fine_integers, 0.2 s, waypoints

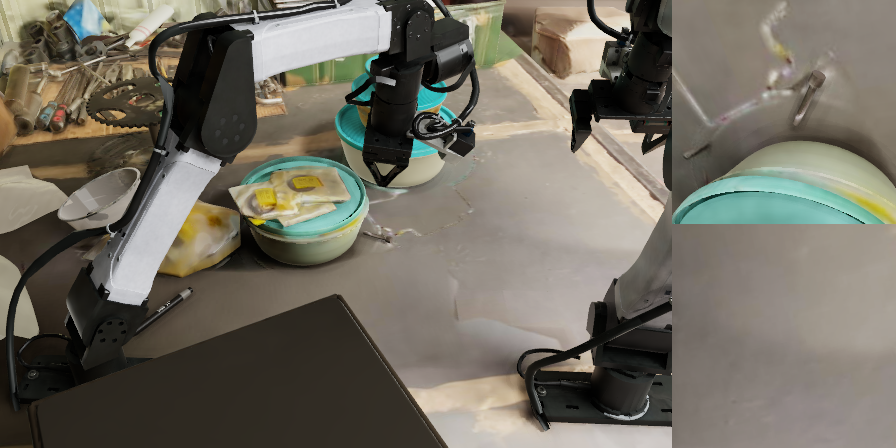R 277 -341 198, 35 0 -94, 0 -100 0, 91. L 295 -35 143, 25 6 -97, -96 11 -24, 44. Camera -527 -4 643, 80 4 -59, 5 -100 0
27653,-34070,19816,-30906,54,-5635,9080,29464,-3452,14288,-19502,21539,-1775,4429

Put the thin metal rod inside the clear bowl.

27662,-34030,19814,-30960,171,-5625,9176,29147,-5269,10888,-18624,21753,-1965,4540
